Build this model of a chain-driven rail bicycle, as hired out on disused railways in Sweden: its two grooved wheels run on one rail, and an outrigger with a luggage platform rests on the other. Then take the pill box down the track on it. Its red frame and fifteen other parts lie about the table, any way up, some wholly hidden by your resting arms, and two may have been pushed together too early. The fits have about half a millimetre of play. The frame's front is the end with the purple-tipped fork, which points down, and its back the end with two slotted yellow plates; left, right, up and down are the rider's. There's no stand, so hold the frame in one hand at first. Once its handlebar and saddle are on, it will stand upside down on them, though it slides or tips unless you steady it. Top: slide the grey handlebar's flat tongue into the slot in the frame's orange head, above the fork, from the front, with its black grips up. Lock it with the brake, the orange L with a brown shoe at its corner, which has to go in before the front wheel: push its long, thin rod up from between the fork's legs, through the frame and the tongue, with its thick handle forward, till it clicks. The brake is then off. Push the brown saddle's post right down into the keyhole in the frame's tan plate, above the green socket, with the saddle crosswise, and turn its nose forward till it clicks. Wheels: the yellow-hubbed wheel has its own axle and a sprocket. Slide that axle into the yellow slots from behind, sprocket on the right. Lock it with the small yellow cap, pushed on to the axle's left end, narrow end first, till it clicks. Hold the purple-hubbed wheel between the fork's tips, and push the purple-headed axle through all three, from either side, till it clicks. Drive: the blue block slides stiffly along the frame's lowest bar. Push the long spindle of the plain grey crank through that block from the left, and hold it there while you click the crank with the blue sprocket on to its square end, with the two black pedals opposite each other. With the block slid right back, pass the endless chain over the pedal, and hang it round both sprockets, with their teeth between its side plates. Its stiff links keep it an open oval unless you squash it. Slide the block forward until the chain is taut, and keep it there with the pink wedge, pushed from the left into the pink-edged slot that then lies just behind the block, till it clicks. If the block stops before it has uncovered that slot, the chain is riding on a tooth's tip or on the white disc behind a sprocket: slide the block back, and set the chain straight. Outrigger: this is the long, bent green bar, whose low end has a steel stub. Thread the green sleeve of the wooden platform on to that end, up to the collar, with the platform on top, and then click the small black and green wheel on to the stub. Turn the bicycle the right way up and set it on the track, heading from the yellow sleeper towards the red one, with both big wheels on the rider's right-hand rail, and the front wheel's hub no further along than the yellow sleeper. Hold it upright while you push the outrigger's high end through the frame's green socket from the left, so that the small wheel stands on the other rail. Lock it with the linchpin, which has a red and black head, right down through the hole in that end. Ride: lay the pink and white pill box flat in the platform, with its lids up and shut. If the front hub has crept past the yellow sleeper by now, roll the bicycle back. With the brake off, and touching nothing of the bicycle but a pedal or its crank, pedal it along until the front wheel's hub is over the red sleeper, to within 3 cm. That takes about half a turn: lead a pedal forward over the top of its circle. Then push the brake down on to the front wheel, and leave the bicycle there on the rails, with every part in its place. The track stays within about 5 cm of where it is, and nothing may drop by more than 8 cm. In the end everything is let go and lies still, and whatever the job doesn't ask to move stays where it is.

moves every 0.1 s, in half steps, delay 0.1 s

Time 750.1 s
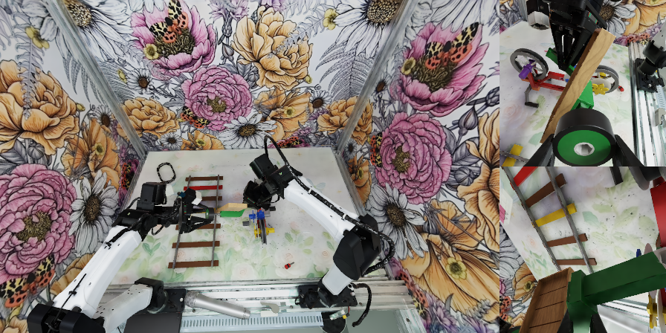C550 R502672345446584507579553468013 L473662328590540519525489404048

L498496499
L499496498
L499494498
L499494498
L500494500
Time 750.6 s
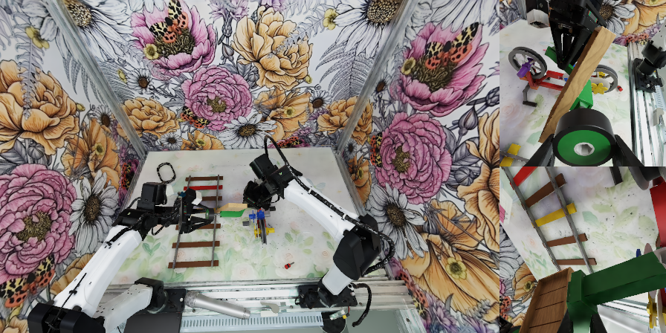C550 R502672345446584507579553468013 L473662328590540518525487404048

L500496500
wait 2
L502500501
L505500503
L509504504
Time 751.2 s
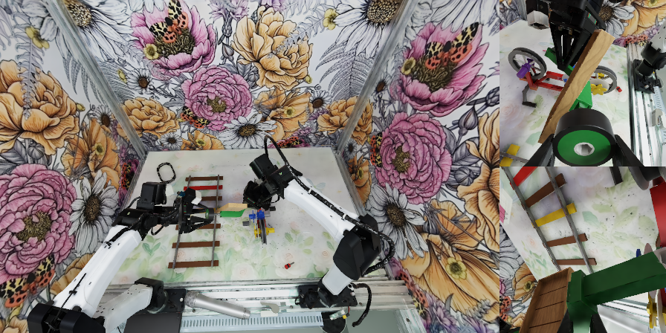C550 R502672345446584507579553468013 L473662328590540518525486404048

L516506504
L516508506
L514512505
L508516506
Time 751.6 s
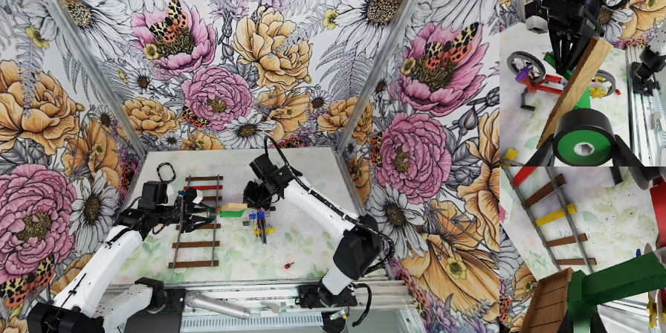C550 R502672345446584507579553468013 L475660328591538517524486404048

L503518505
L501520504
L501522504
L501522504
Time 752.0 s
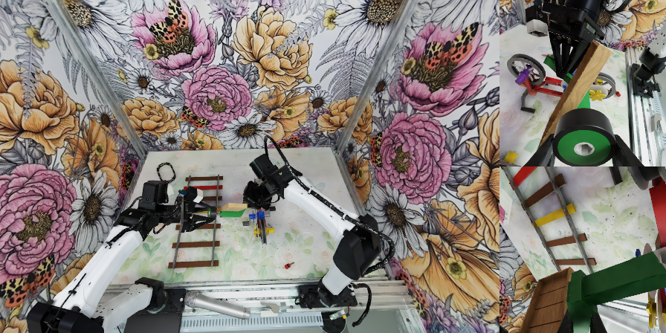C550 R502672344446584507579553468013 L475660328591538517524486404048

L501520504
R496498501 L499516502
R494496500 L499512502
R494496500 L498508501
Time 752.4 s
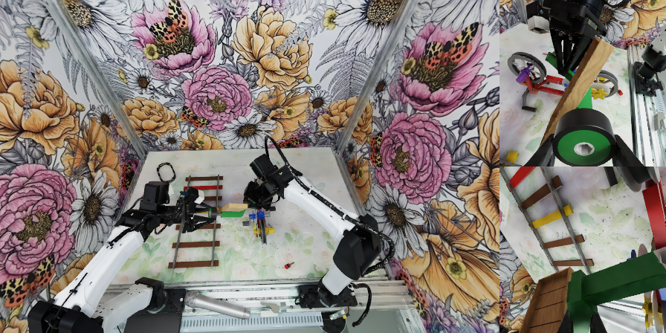C550 R503673345448585507579551467013 L476662329590539518525488404048

R494496500 L500504500
R494496500
R494496500
R494496500
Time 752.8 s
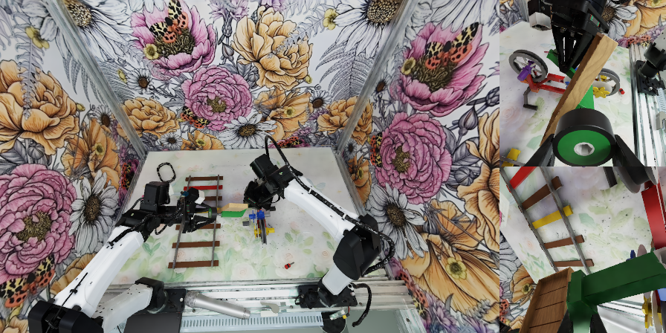C550 R503673345448585507579551467013 L475662329590540519526488404048

R494496500
R494496500
R494496500
R494496500
R494496500
R494496500
R494496500
R494496500 L495498497
R494496500 L489496497
R494496500 L491496496
R496498499 L487492497
L484486496502500499490
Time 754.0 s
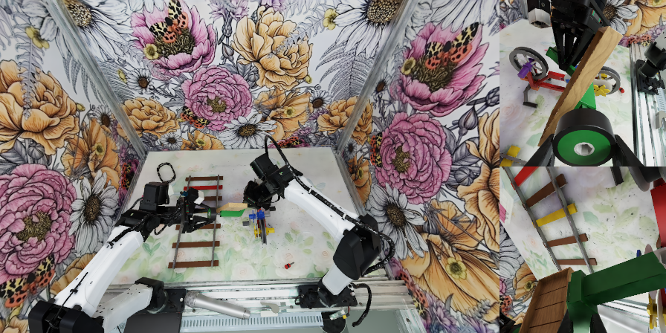C550 R502672345446584507578553468013 L475663329590540519526487404048

L482486494
R506502500 L484488494
R511504501 L486490493
R511506501498502494490 L488490495
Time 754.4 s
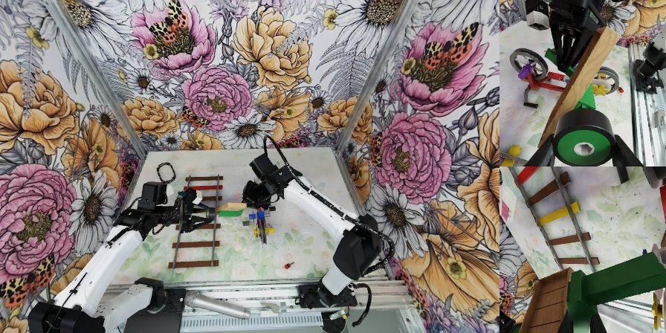C550 R501672345444583507578555469013 L474662328590540518525488404048

R511504501498502494490 L490490494
R510504499498502494490 L491490496
R508504500 L491488498
R509504502 L494486500
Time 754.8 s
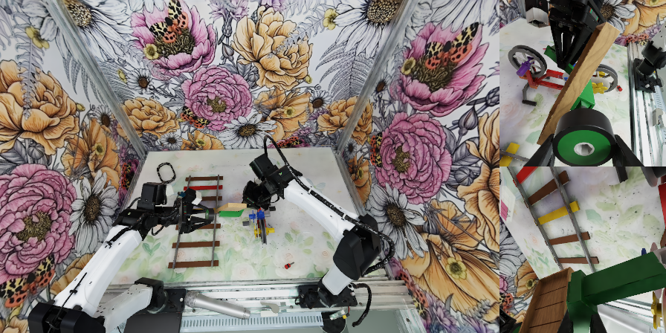C550 R501672344444583506578554469013 L473663328590541518525486404048

R508504500 L495482503506500498490
R508504500 L499482504508500498490
R506504500 L499484504508500498490
R506504500 L501490502
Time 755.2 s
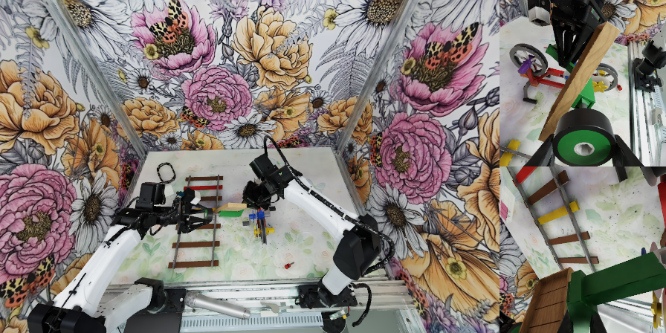C550 R501672344445583506578554468013 L472662328589541518526486404048

R506504500 L500490500
R504506501 L500490500
R504504501 L502492499
R502504501 L502494499
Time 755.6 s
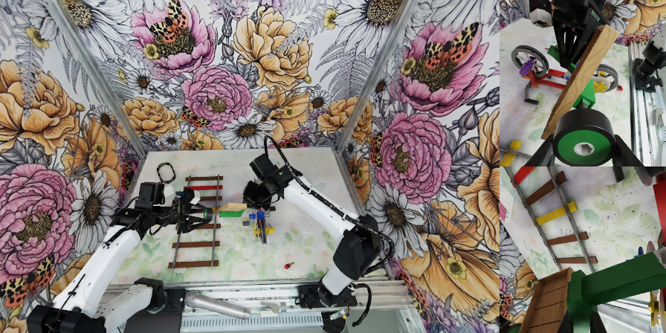C550 R502672344446584506578553468013 L472661328589541519526487404048

hold
hold
hold
L502502499
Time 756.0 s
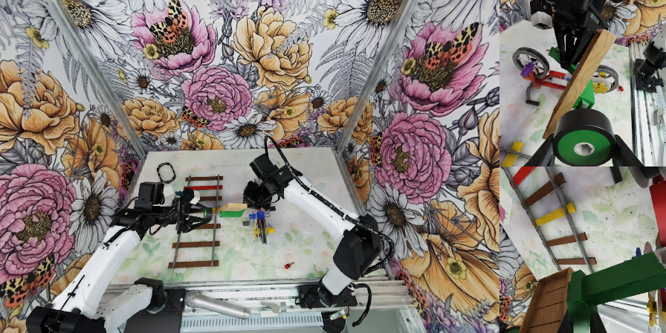C550 R502672344446584507579553468013 L472661328589540519526488404048

L504504501
L504506501499502498490
L506508500
L504510499
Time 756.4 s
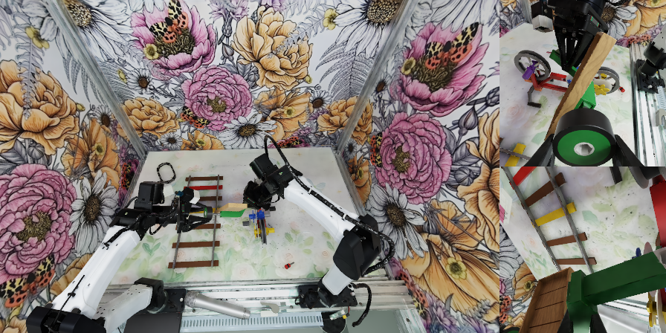C550 R502672344446584507579553468013 L472660328590539520526490404048

L503512497
L501514498494502500490
L501516496494500500490
L501516496492500500490
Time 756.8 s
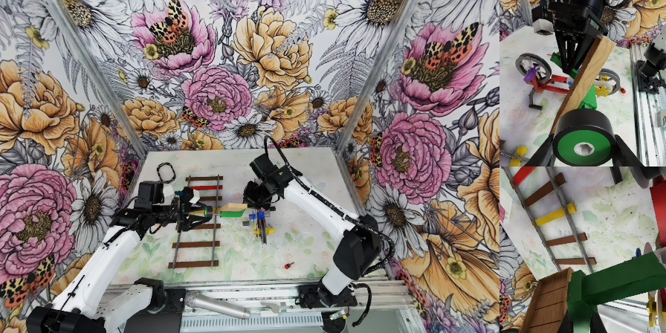C550 R502672344446584507579553468013 L472660329590539520525491404048

L501516498492500500490
L501512498
L499508498
L499506498
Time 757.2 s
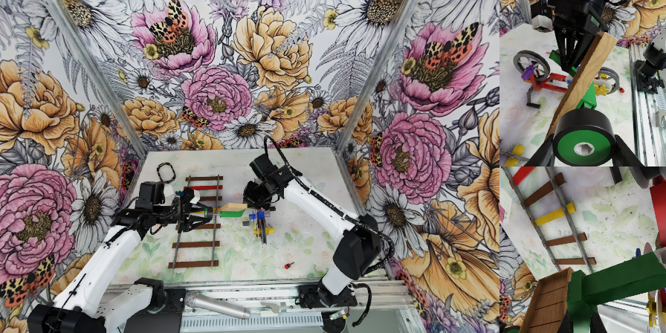C550 R502672344446584506579553468013 L472661328590539519525489404048

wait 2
L501502498
L503504495
L503504497
L503502497
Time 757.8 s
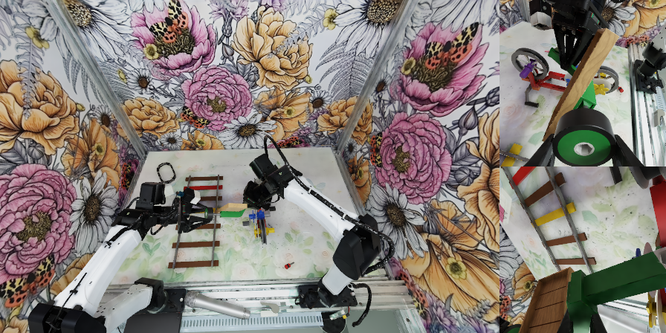C550 R502672344446584506579553468013 L473662328590539518525487404048

L504498501
L505500503
L509500504
L514502507
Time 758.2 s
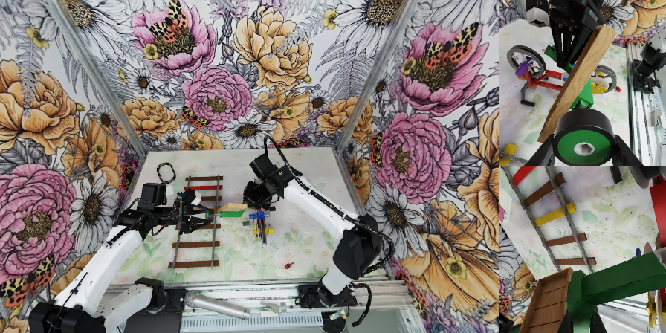C550 R502672344446584506579553468013 L473663327590539517525485404048

L510500508
L509498510506496500490
L509498510507496502490
R496498501 L506498509507498502490
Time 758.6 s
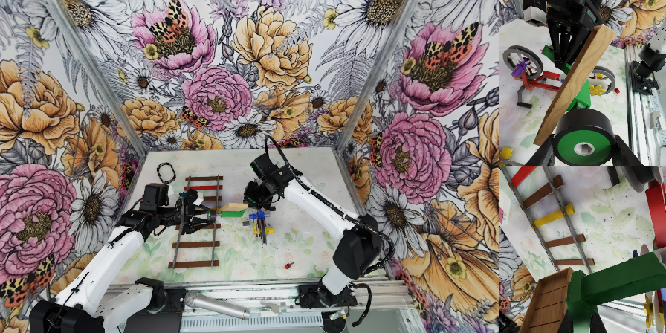C550 R503673345447585507579552468013 L475663327591538516524484404048

R494498500 L504496507509498502490
R493496498 L504496507509498502490
R493496498 L504496507509498502490
R493496498 L503496505509500502490
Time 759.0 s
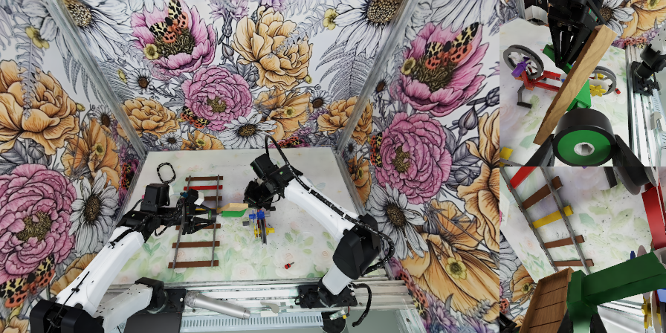C550 R503673345448585507579551468013 L475664328591539517525484405048

R493496498 L502496506509500502490
R491496498 L501494504507500502490
R491496498 L501494504506500500490
R491496496 L497492503506500500490
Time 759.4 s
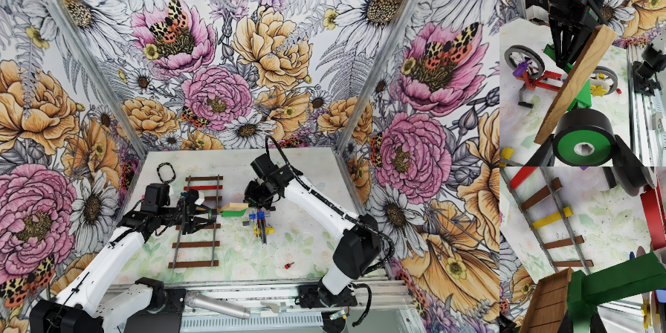C550 R503673345448585507579551467013 L475664328590539518525484405048

R491496498 L490488503
R493496496 L484486500
R493496496 L479482497
R493496496 L478480493
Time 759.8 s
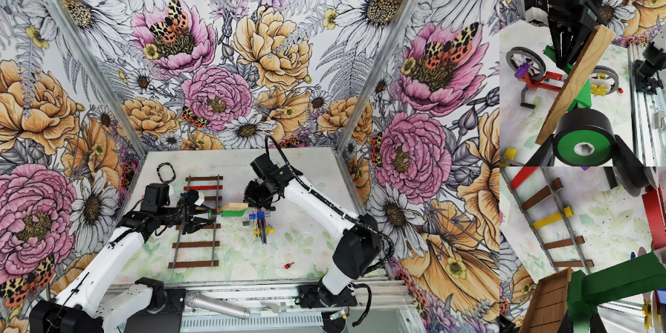C550 R503673345447585508579552468013 L475664328590539518525487404048

R499498496 L482482494
R505500497 L484484494
R508502498 L486484495
R510504499 L488484495
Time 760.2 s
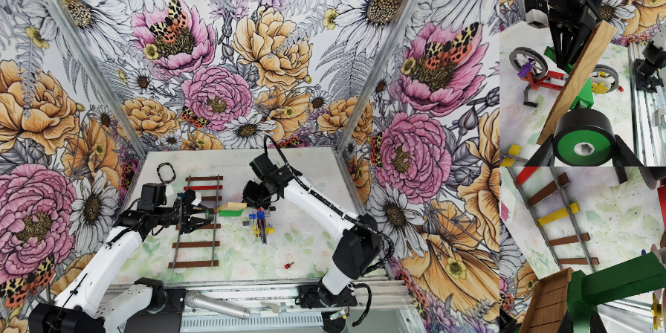C550 R501672345444583506578554468013 L473663328590539518525488404048

R511504501 L493484496
R513504503500502494490 L498486499
R513504503500502494490 L502486499
R511504503500504494490 L504488501
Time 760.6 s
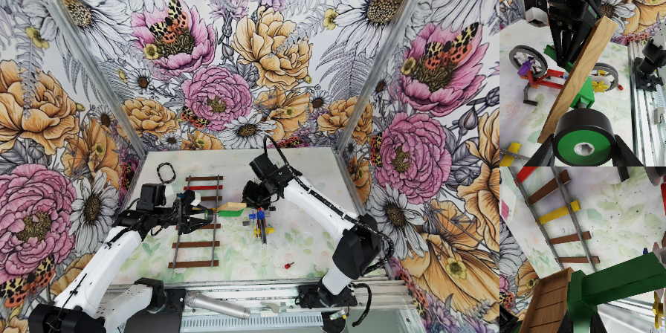C550 R501672344444583506578555468013 L472663328590540518525488404048

R511504503 L505490503
R509502504 L503490503
R507502504 L501492502
R505500503 L497496503
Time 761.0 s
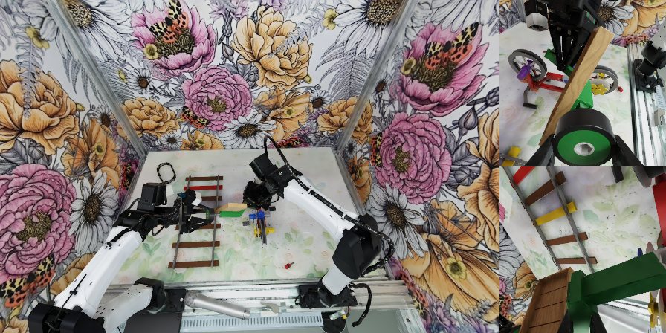C550 R502672344446584506578553468013 L474662328590539518524489404048

L496496501
L496496501
L496498501
L496498501
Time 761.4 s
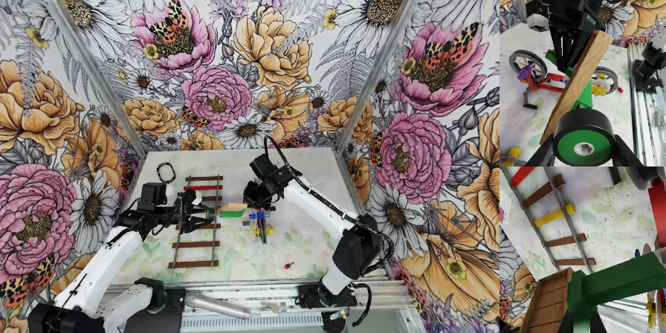C550 R502673345447584507579552468013 L474662328590539518524488404048

L496498501
hold
hold
hold
hold
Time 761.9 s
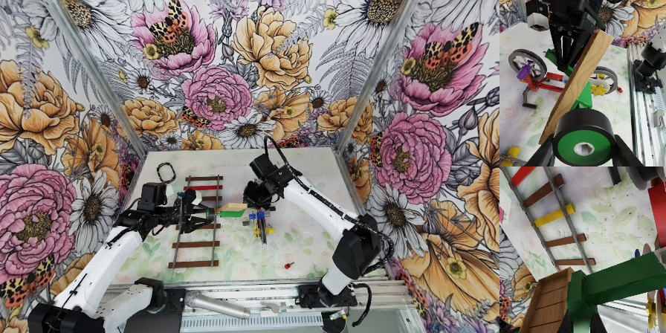C550 R502673345447584507579552467013 L474662328590539518524488404048

L500496500
L500496500
L500496500
L500494500
L500494500
L500496500
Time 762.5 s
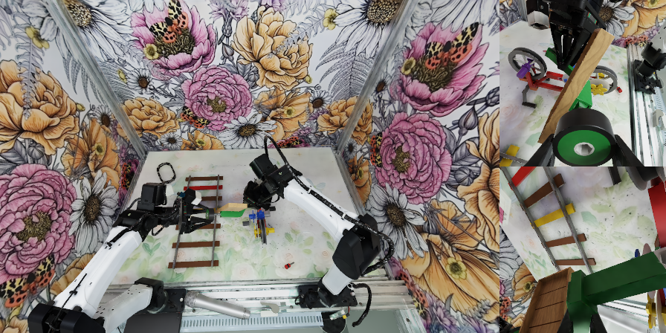C550 R502673345447584507579552467013 L473662328590539518525487404048

hold
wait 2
L504502501
L506502500
L511504501
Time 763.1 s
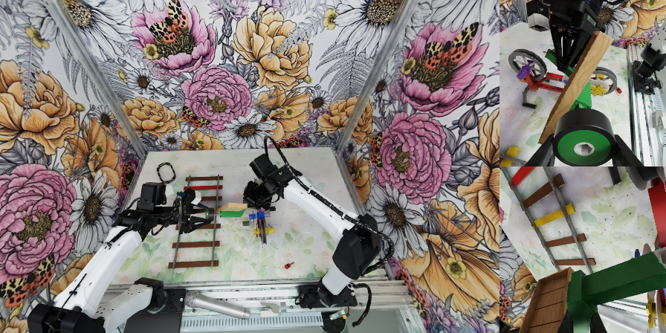C550 R502673345447584507579552467013 L473662328591539518525487404048

L514506505
L516508506
L514512507
L508516506
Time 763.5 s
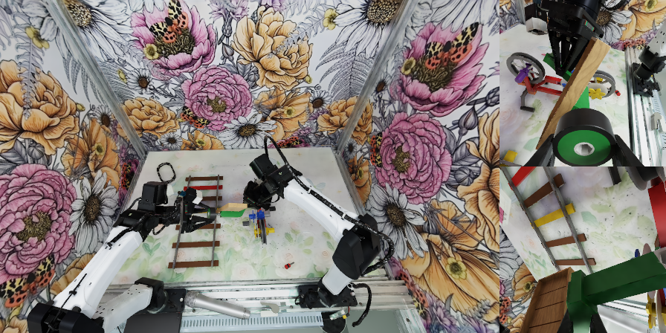C550 R502673345447584507579552467013 L475660328591537517524486404048

L504520507
L502522506500496506490
L503522503500498506490
L503522503502498506490
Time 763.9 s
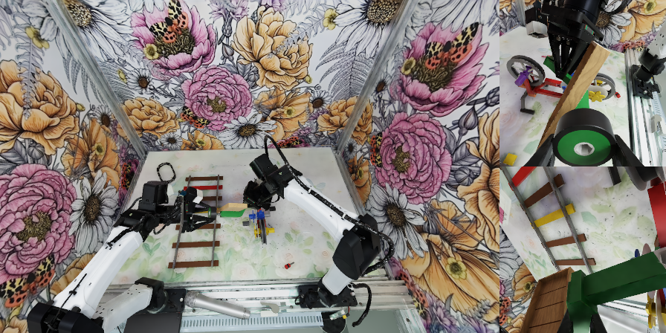C550 R502673345447584507579552467013 L476660328591537517524486404048

L501522504502498506490
L501520504
R496498499 L499518502
R494496500 L501512502
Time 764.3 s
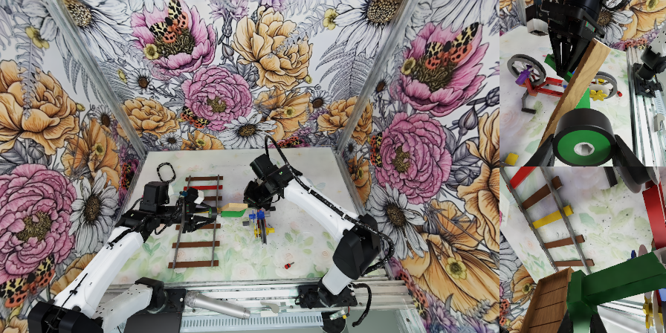C550 R503673345448585507579551467013 L476661328591537518524488404048

R494496500 L500510500
R493496498 L500506500
R491496498 L500506500
R491496498 L499504498
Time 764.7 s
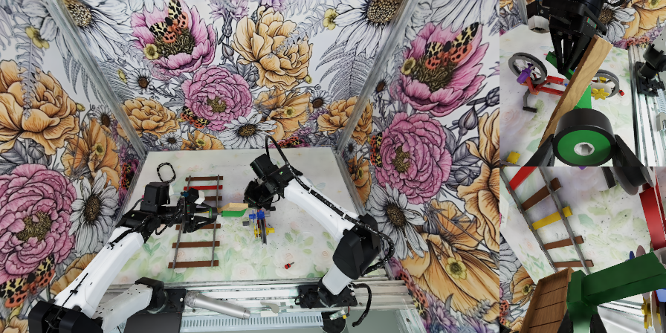C550 R503673345448585507579551467013 L476662329590538519525488404048

R491496498 L499504498
R491496498 L499504498
R491496498 L499504498
R493496498 L499504498
R493496498 L499504498
R493496498
R492494500
R492494500
R494496500 L496498499
R494494500 L489496497
R494496500 L485494498
R494496500 L483488496502500499490
L483482496
L487476497508504498490
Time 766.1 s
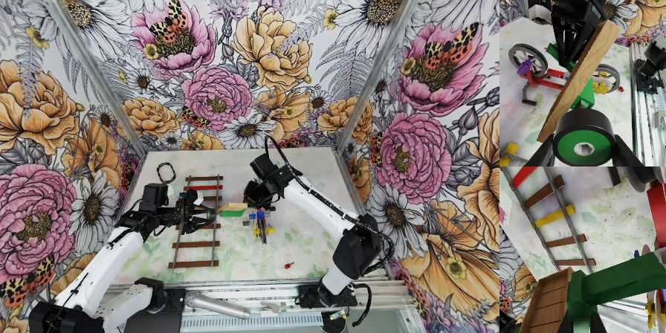C550 R502672345446584507578553467013 L474664328589541519527486405048

L493472498510504497490
R506504500 L498470499509504496490
R508504500 L498470501509504496490
R508504500 L498470501509504494490
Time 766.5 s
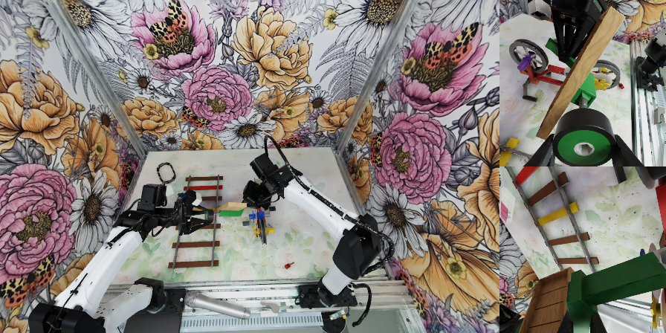C550 R501672345445583506578554468013 L472665328589542519527485405048

R509504502 L499470502509504494490
R509506502 L502472501509504494490
R511506501 L502474501509504494490
R511508503500502494490 L502480501507502494490
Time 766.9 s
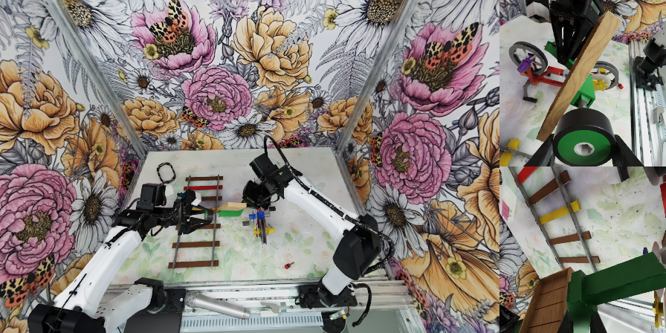C550 R501671344444583506577555468013 L472663327589541518526487404048

R514508505500502494490 L501488502505502497490
R514508505500502494490 L501492502
R514508505500502494490 L499494502
R513508503500502494490 L499496502
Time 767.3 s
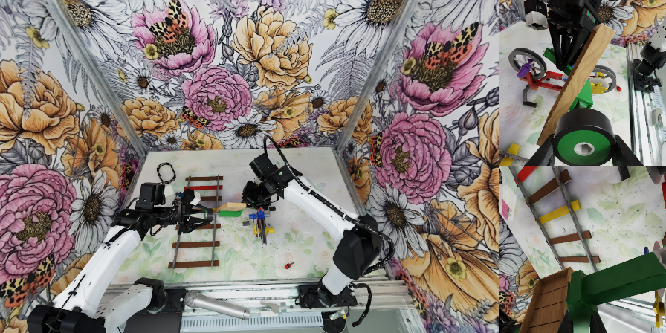C550 R501671344444583506577555468013 L473661327590539518524488404048

R511508501
R509506502
R504504501
hold
